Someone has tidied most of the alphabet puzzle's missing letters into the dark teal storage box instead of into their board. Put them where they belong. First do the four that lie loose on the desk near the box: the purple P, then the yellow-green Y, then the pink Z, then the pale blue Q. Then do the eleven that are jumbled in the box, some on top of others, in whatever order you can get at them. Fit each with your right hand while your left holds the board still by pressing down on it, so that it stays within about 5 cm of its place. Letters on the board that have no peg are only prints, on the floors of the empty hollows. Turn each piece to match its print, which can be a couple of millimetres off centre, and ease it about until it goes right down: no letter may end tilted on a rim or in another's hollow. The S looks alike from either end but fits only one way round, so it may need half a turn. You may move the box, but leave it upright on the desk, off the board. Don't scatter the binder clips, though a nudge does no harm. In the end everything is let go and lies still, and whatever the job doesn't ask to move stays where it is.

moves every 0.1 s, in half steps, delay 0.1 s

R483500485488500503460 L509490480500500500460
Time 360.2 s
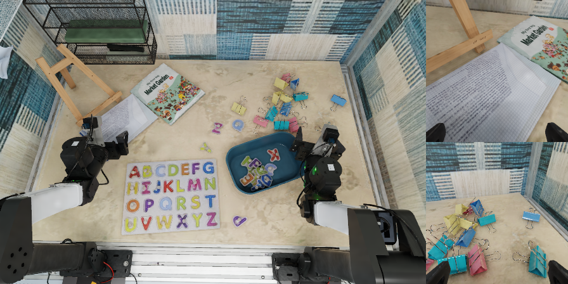C566 R572668336527515595596498473092 L411683339507543590600491497092

R467500471478498505460 L518480459498500500460
R450496456466498508460 L524476447486504493460
R448506446456502510467 L526476449473508485460
R449528440442506511476 L524494447459512480460
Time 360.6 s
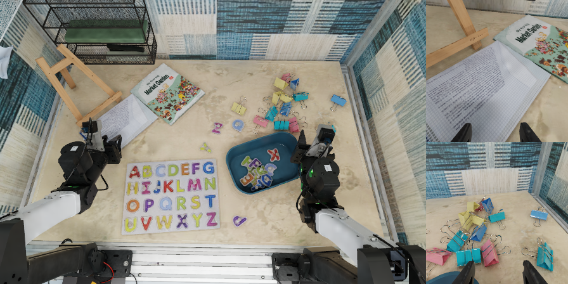C566 R565664332522521595598498478036 L413680333508544589599490496034

R453544434434508509492 L530508445451514476476
R459552428430510507500 L533514440447516474494
R463550424432510505500 L533514434447516474500
R464540420436510505500 L533512432447518472500
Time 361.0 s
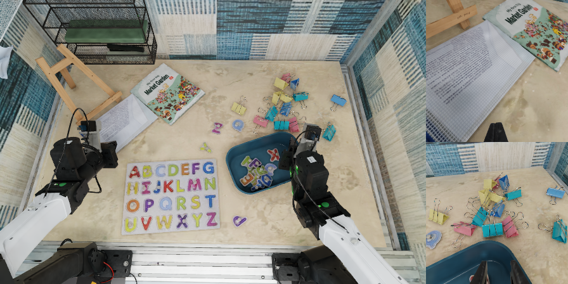C566 R552664326516544588598499482020 L417678327517560578598480494000

R464530420438510505500 L533504432449518472500
R464524420442512505500 L535500432449518470500
R464524422442512505500 L537498432451518470500
R466532421442510503500 L537502430451518470500
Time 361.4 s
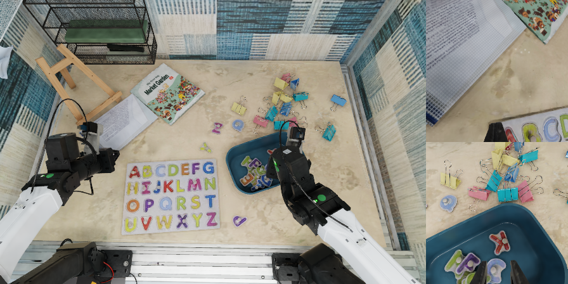C566 R542667317512567573599499484020 L419678319530574561594467494000

R466534421444510503500 L537506428449520470500
R469546429444508505500 L537506430451520470500
R475552439448506504500 L537502434455520470500
R488544454460506504500 L530498449467516475500
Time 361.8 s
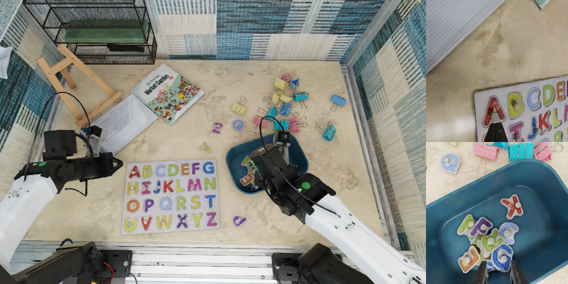C566 R534672308512584553599496484020 L423680311543582539589455498000

R495522468476506503500 L528500453469516475500
R499502482488504503500 L526500457471514475500
R500494492494504502500 L524500463473514477500
R502494494 L521502473477512479500
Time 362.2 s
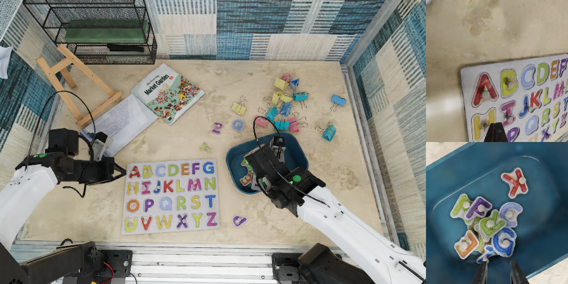C566 R533677304511590542598495483020 L425682305552582523584446502000

R502494496 L517502483483510483500
R504494496 L514504489487508485500
R504494496 L512502491489506484500
R504498496 L510502494489506484500
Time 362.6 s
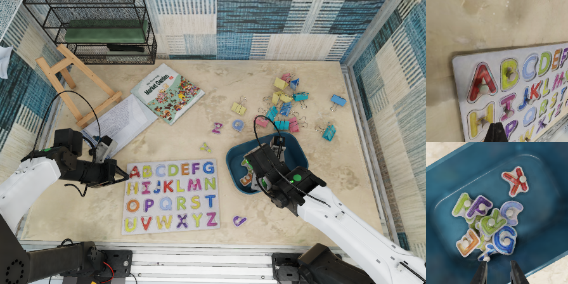C566 R533677303511591541598496482020 L427685303557581513581442504000

L508502496489506486500
L510498496491506486500
L510492498495504488500
L508488498498504490500
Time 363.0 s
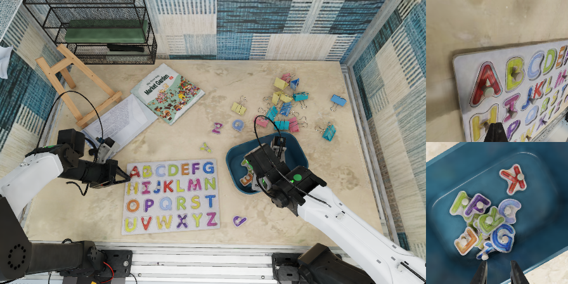C566 R534677303512591540598495482020 L427687302560580508580440505000

L508486498498502490500
L508486498498502492500
L508486498496502492500
L508486498496502492500
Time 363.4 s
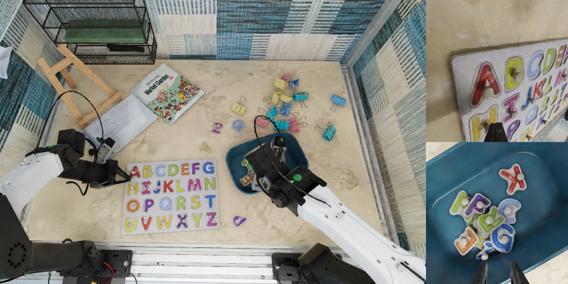C566 R534677303512591540598495482020 L427687302560579508579439505000

L506490498498502492500
L504494496
L502498494
L502498498
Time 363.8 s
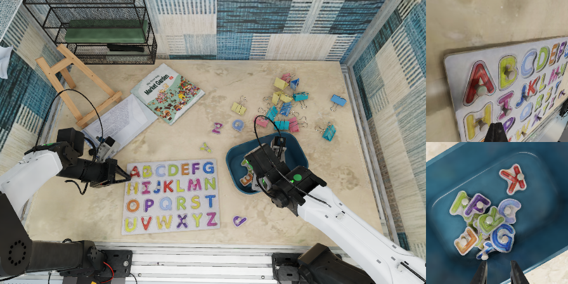C566 R534677303512591540598495482020 L427686302563577507577437505000

hold
hold
hold
R515500517502490500500 L498508510
R530500533502478500500 L499516518500502502500
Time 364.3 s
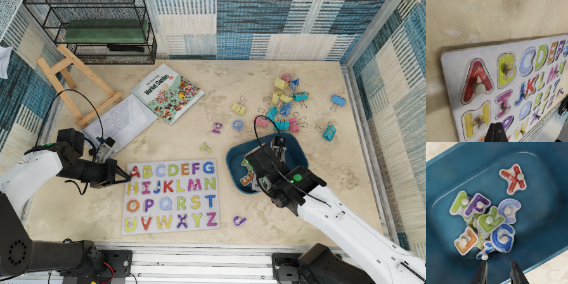C566 R534677303512591540598495482020 L428686302564577506577436505000

R546498550502466500500 L499528518
R552500554502454500500 L499536516
R551502556500442500500 L498534510
R545504558502436500500 L498532506
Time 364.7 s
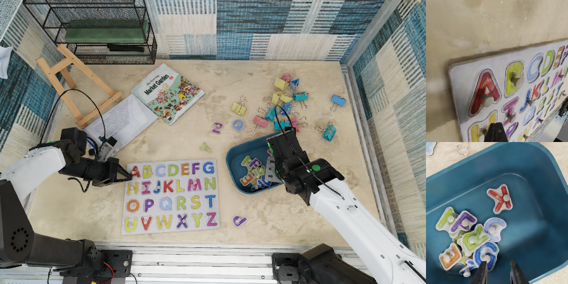C566 R543676311508591541599496490020 L427689304564577505577436506000

R539512560502432500500 L494534494500502506500
R535514566502432502500 L487536489499502512500
R520538553504438502500 L487534487497502514500
R506560538506444504500 L485530485497502514500
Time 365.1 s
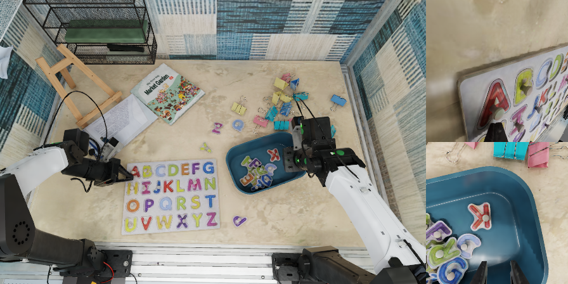C566 R553679319499592539599495513020 L427692305563577505577437505000

R489552519506456504500 L487524489497502512500
R505536514504470504500 L489522488496502510500
R525514519504482504500 L489522488496502510500
R545508524504488502500 L489522488496502510500
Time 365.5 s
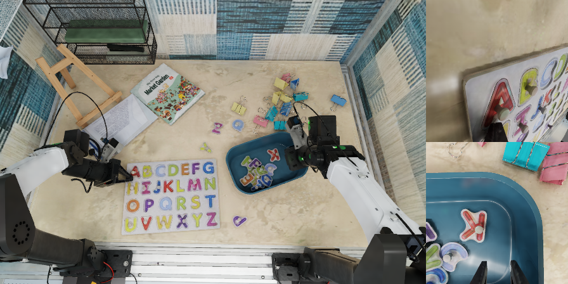C566 R555685323492592540595496529020 L427693304562578505578437505000

R549504526502490502500 L489522488496502510500
R551502528504488502500 L489522488496502510500
R553502526502490502500 L491522488496502510500
R533504515500490504500 L491520488496502510500
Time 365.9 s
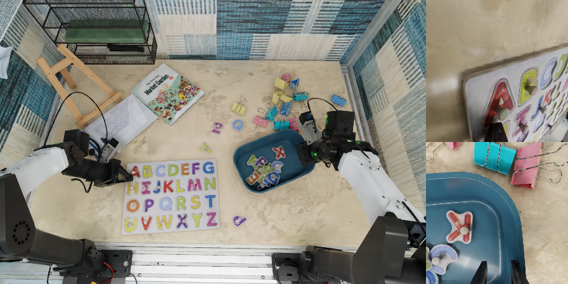C566 R565685327492591541595495530020 L427693304562578505578437505000

R510506508500490504500 L491520488496502510500
R480498493498490504500 L489520488496500510500
R465492488498492504500 L489520488496500510500
R461478484498494504500 L489520488496500510500
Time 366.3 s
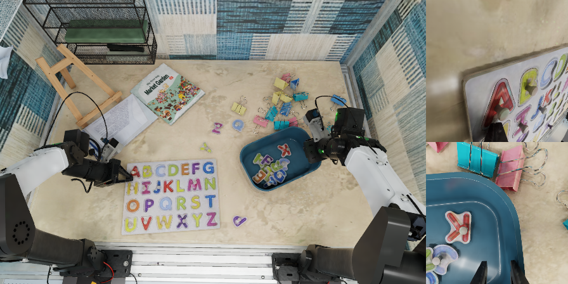C566 R568685328492591541595495531020 L427693304562578505578437505000

R465468486500496504500 L489520488496500510500
R475464485 L489520488496500510500
R483468489 L489520488496500510500
R485474489 L487520489496500510500
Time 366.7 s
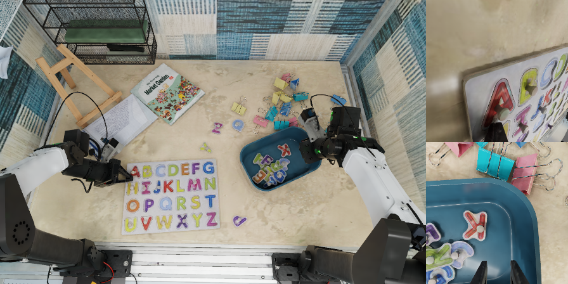C566 R564681327490590541594495534020 L427693304562578505578437505000

R487480489 L489520488496500510500
R488480491 L489520488496500510500
R488478491 L489520486496500510500
R488478493 L489520488496500510500
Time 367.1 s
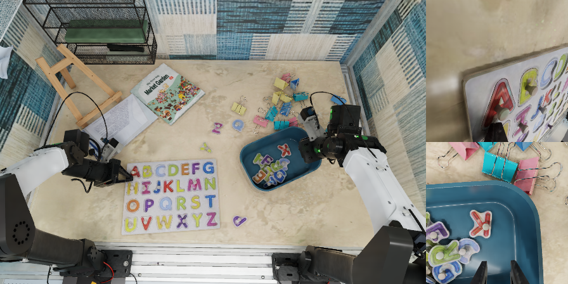C566 R562678327490591541594496534020 L427693304562578505578437505000

R492482492 L489520488496500510500
R494488492 L489520488496500510500
R496492494 L489520488494500510500
R496494494 L489520488494500510500
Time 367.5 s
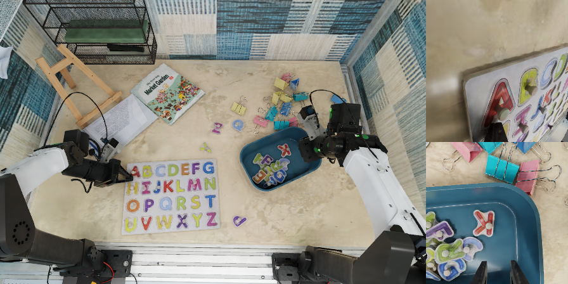C566 R561677326490591541594496533020 L427693304562578505578437505000

R496492496 L489520488496500510500
R496492496 L489520488496500510500
R496494496 L489520488494500510500
R498496498 L489520488494500510500
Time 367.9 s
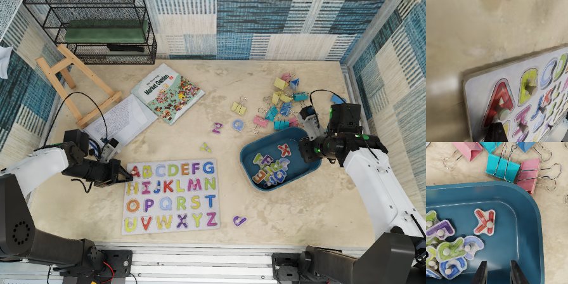C566 R561676326490591541594496533020 L427693304562578505578437505000

L487520489496500510500
L487520489496500510500
L489520488494500510500
L489520488494502510500
L489520488496500510500
R488488491500484502509 L485524489496500510500
R479474479500468502509 L483526487496500510500
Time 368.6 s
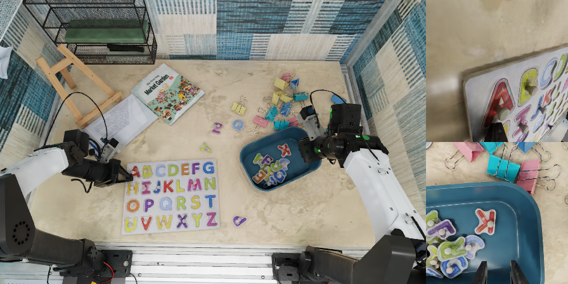C566 R561676325489591541594496533022 L427693304562578505578437505000

R464470466502454502505 L485526487494502510500
R454474456502446502500 L487526487494502510500
R448486446500440502500 L487526487494502510500
R443496441498438504500 L487526487494502510500
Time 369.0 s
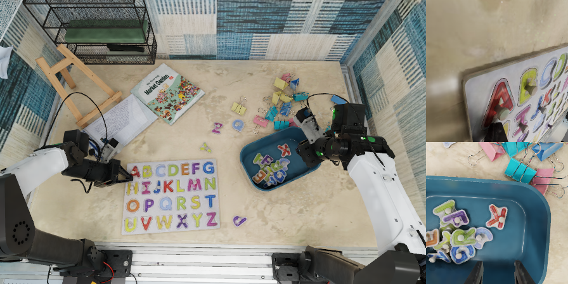C566 R557671322482590540587495550028 L427693304563578505577437505000

R443504439498438504500 L487526487494502510500
R443508435498438504500 L487526487494502510500
R441514431496436504500 L487526487495502512500
R443516431494436504500 L487526487495502512500
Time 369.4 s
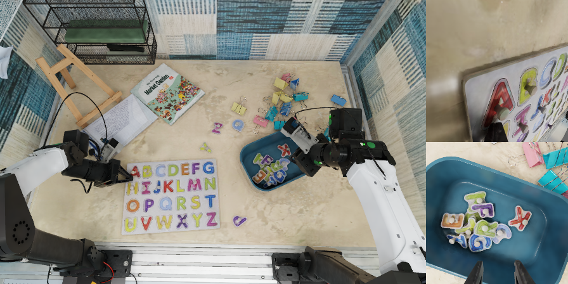C566 R549669314472589535570493572028 L427693304563577505577437505000

R443516431494438504500 L485526487495502512500
R445516430494438506500 L485526487495502512500
R445516428494438506500 L485526487495502512500
R445514428492438506500 L487526487495502512500
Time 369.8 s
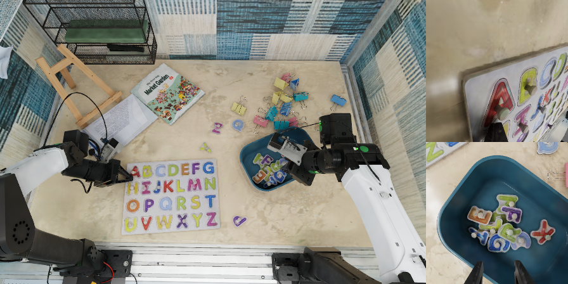C566 R541669307463589527546493588028 L427693304563577505577437504000

R445514426492438506500 L487526487495502512500
R445514426492440506500 L487526487495502512500
R447512426492440506500 L485526487495500512500
R449512424492442506500 L485526487495500512500
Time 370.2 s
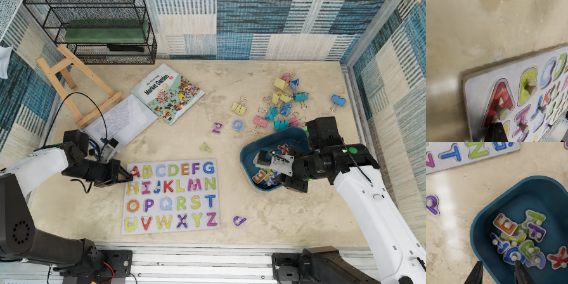C566 R533669299457589515518493598028 L427693304563577505577437504000

R451514424490442506500 L485526487495502512500
R453514424490442506500 L487526487495502512500
R453516426490442504500 L487526487495502512500
R455520426488442505500 L487526487495502512500
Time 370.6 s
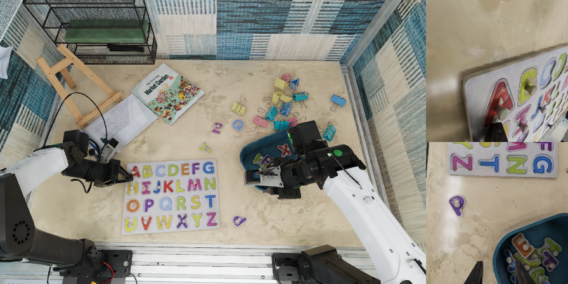C566 R525669290453588503490492599028 L427693304563577505577437504000

R457526426486444503500 L485526487495500512500
R459532428484444503500 L485526487495500512500
R463540434484448503500 L485526487495500512500
R471542441486452503500 L487526487495502512500
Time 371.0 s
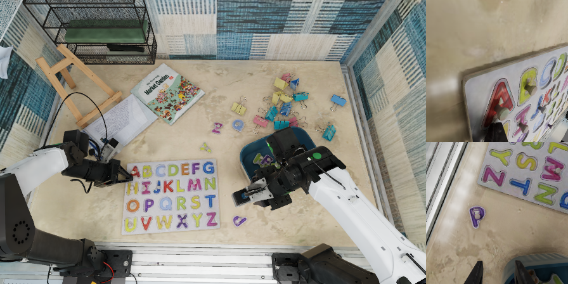C566 R517671282454588489462491592028 L427693304563577505577437504000

R480542449486460501500 L487526487495502512500
R486540463488468503500 L487526487495502512500
R491538470490474502500 L485526487495500512500
R497536476490478502500 L485526487495500512500
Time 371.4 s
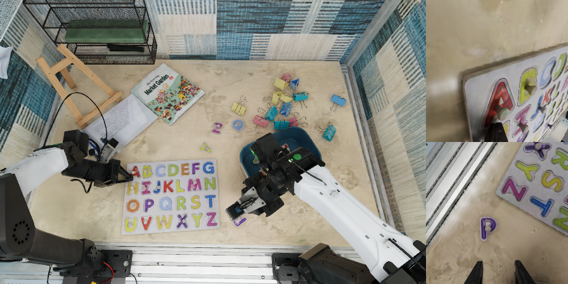C566 R514675277458588479445494583028 L427693304563577505577437504000

R497534476490480502500 L485526487495502512500
R497532476488482501500 L487526487495502512500
R499534474488482501500 L487526487495502512500
R499534474488482501500 L487526487495502512500
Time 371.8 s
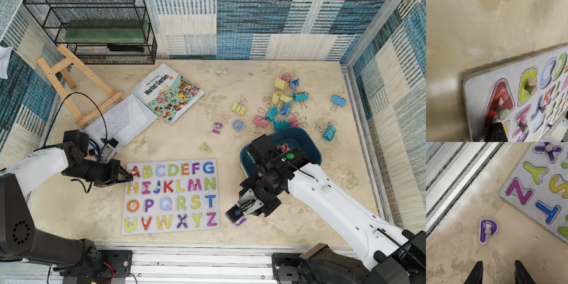C566 R513678276459588476438493578028 L427693304563577505577437504000

R501528476488486501500 L485526487495500512500
R503522476488490501500 L485526487495500512500
R503516478488494501500 L485526487495500512500
R505514476488494501500 L487526487495502512500
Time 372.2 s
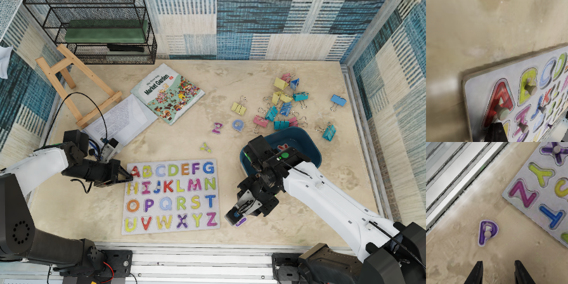C566 R512680276460588474435493575028 L427693304563577505577437504000

R505514476488496499500 L487526487495502512500
R505516476488496499500 L487526487495502512500
R503512480488496499500 L485526487495500512500
R503508486492498500500 L485526487495500512500
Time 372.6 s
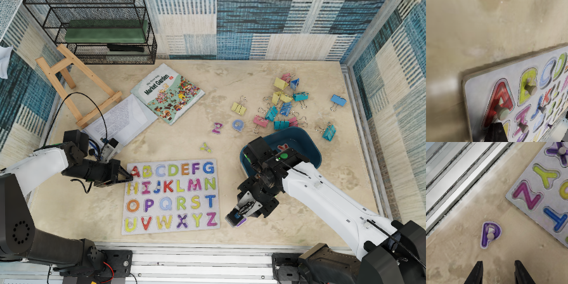C566 R513681274460587471434494575028 L427693304563577505577437504000

R502502490 L485526487495500512500
R502500492 L487526487495502512500
R502498496 L487526487495502512500
L487526487495502512500
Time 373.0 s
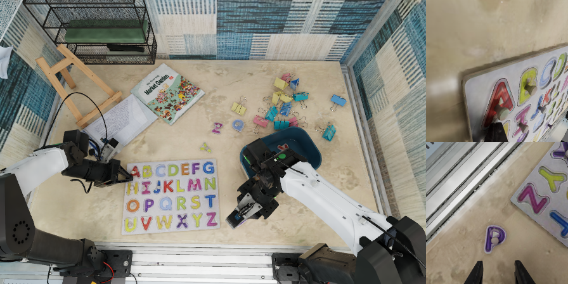C566 R513682273460586469433496574028 L427693304563577505577437504000

L485526487495500512500
L485526487495500512500
L485526487495500512500
R498520494500502500500 L487526487495502512500
R494538490498504500500 L487526487495502512500
R490550490 L487526487495502512500
R484546503502506504500 L485526487495500512500
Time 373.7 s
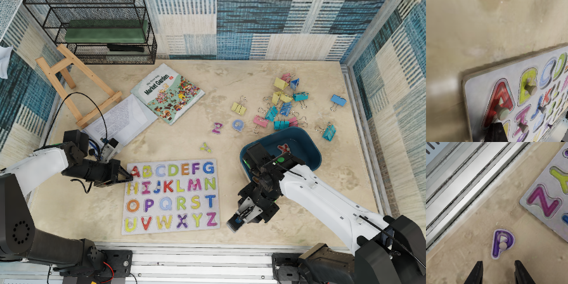C566 R514685270462586466433499574028 L427693304563577505577437504000

R482536511504508506500 L485526487495500512500
R485532513504506504500 L485526487495500512500
R485528515504506504500 L487526487495502512500
R485528513 L487526487495502512500
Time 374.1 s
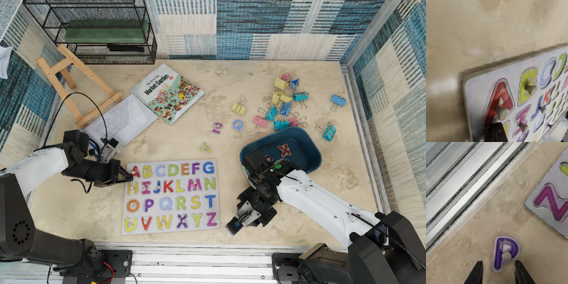C566 R513690269460586467434498575028 L427693304563577505577437504000

R486528511 L487526487495502512500
R488522511 L485526487495500512500
R488520511 L485526487495500512500
R488522511 L485526487495500512500
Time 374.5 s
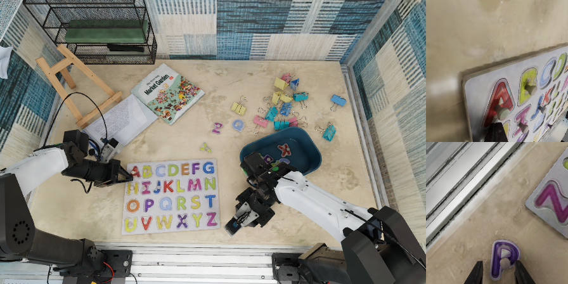C566 R512693269460586467434498575028 L427693304563577505577437504000

R490520508 L487526487495502512500
R492516508 L487526487495502512500
R492510508 L487526487495502512500
R492508508 L485526487495500512500
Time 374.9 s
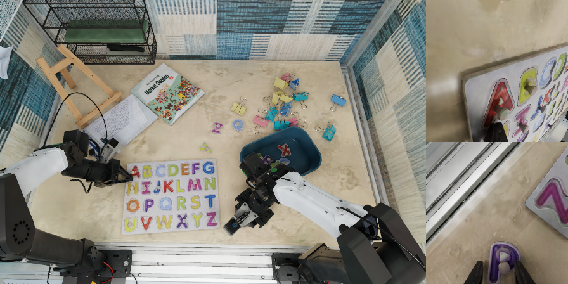C566 R512695269459586468434497575028 L427693304563577505577437504000

R494508506 L485526487495500512500
R494508506 L485526487495500512500
R494506504 L487526487495502512500
R496504504 L487526487495502512500
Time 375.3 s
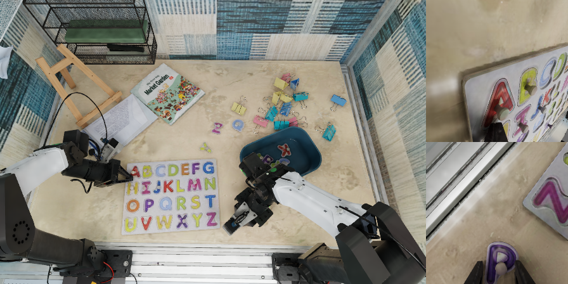C566 R511696269459586468435497576028 L427693304563577505577437504000

R498502502 L487526487495502512500
L485526487495500512500
L485526487495500512500
L485526487495500512500
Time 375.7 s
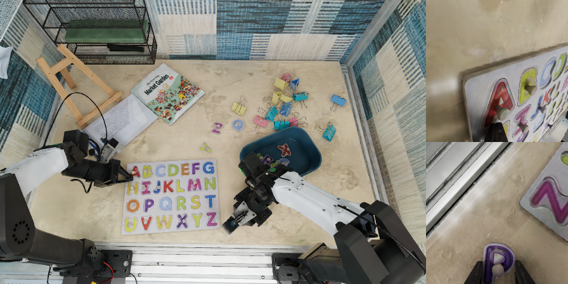C566 R511696270459586469435496576028 L427693304563577505577437504000

L487526487495502512500
L487526487495502512500
R500500500500498500494 L487526487495502512500
R500500500500500500494 L485526487495500512500
R500500500500500500488 L485526487495500512500
R500498500500498500488 L485526487495500512500
R500498500500498500490 L487526487495502512500
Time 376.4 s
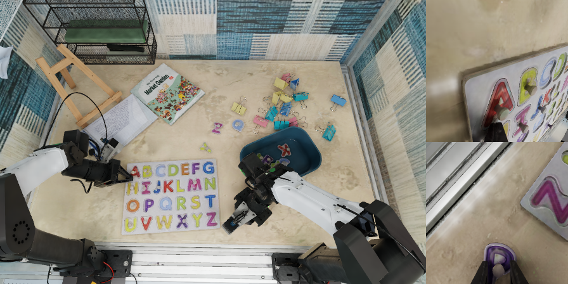C566 R511696270459585469435497576016 L427693304563577505577437504000

R500498500500500500493 L487526487495502512500
R500498500500500500494 L487526487495502512500
R500498500500500500495 L485526487495500512500
R500498502500500500495 L485526487495500512500
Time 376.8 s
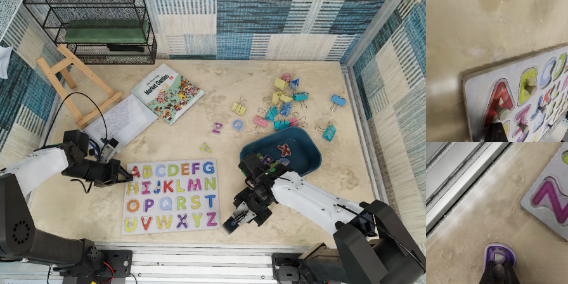C566 R511696270459585469435497576008 L427693304563577505577437504000

R500498500500500500495 L485526487495500512500
R502488502500500500504 L487526487495502512500
R502480504 L487526487495502512500
R504460506 L485526487495502512500
R504442510 L485526487495500512500
R504450508 L485526487495502512500
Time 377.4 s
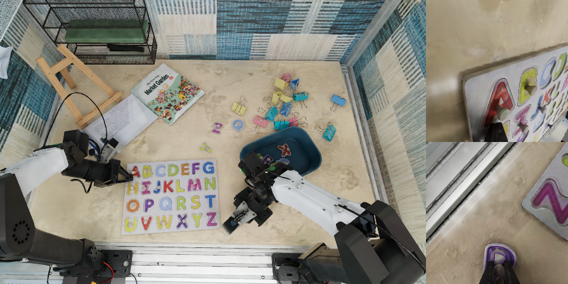C566 R511694270460585467435498576008 L427693304563577505577437504000

R506468504 L487526487495502512500
R508486498 L487526487495502512500
R506492500 L487526487495502512500
R502492504 L485526487495500512500
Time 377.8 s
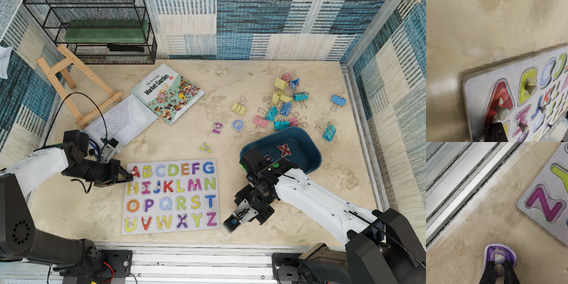C566 R511690270459585467435498576008 L427693304563577505577437504000

R502492506 L485526487495500512500
R500492506 L485526487495500512500
R498492506 L487526487495502512500
R498494504 L487526487495502512500
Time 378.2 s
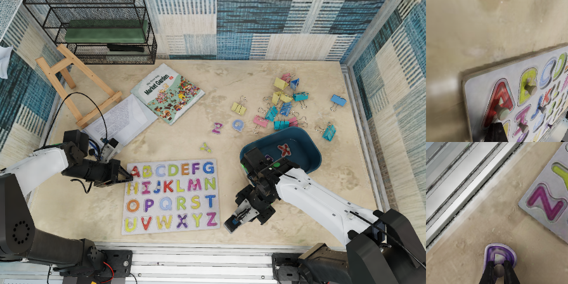C566 R512689270459585467435498576008 L427693304563577505577437504000

L487526487495502512500
L485526487495500512500
L485526487495500512500
L485526487495500512500
R490486502502514500500 L487526487495502512500
R480472503502530498500 L487526487495502512500
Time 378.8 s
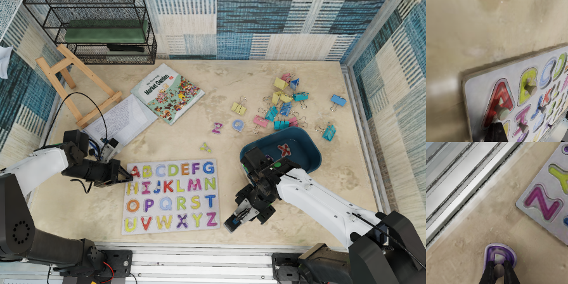C566 R512689270459585468435497576008 L427693304563577505577437504000

R464468508502544498500 L487526487495502512500
R452474510502552498500 L485526487495500512500
R443488515500556496500 L485526487495500512500
R441496519500560494500 L485526487495500512500
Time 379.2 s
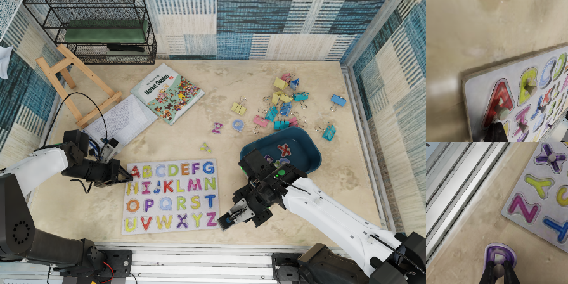C566 R507683271453585477448495586008 L427693304563577505577437504000

R441502523502564494500 L487526487495502512500
R439504527504566494500 L487526487495502512500
R439506531504568494500 L487526487495502512500
R437508533504568496500 L485526487495500512500
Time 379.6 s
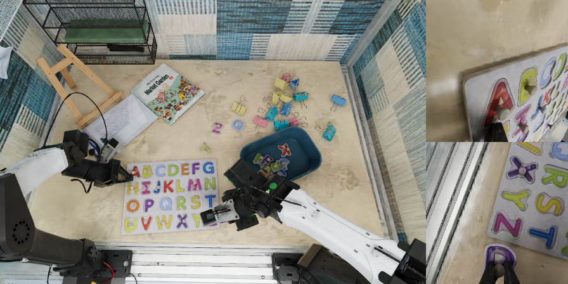C566 R498681271452587488470497595008 L427693304563577505577437504000

R436508537506570498500 L485526487495500512500
R432508539506570498500 L485526487495500512500
R430508541508570498500 L487526487495502512500
R426500543508570500500 L487526487495502512500
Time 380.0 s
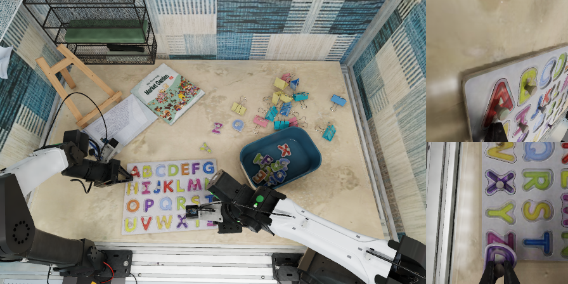C566 R490683271455589500497498600008 L427693304563577505577437504000

R422496546510570502500 L487526487495502512500
R422494546510570504500 L485526487495500512500
R424496543512570503500 L485526487495500512500
R426496541512568503500 L485526487495500512500
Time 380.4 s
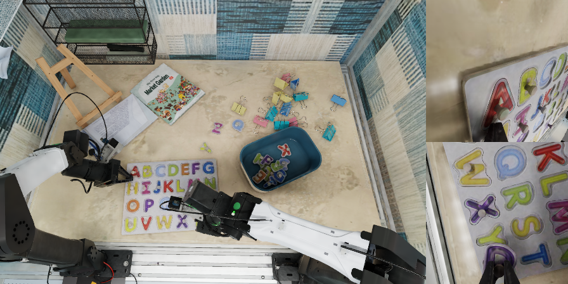C566 R480683274461591512524497597008 L427693304563577505577437504000

R426496539510568504500 L487526487495502512500
R428496539510568504500 L487526487495502512500
R434498537510568502500 L487526487495502512500
R437502533508568500500 L485526487495500512500
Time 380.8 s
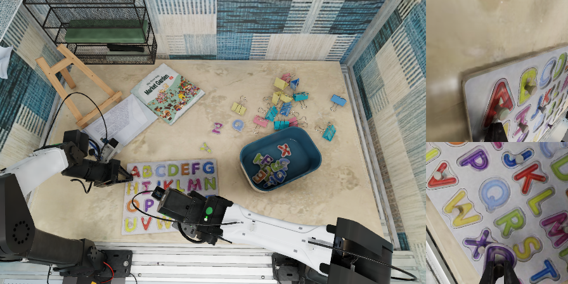C566 R469683277467591524549495587008 L427693304563577505577437504000

R441504531508568500500 L485526487495500512500
R443506531508568498500 L485526487495500512500
R447508528508566498500 L487526487495502512500
R449510526508566496500 L487526487495502512500
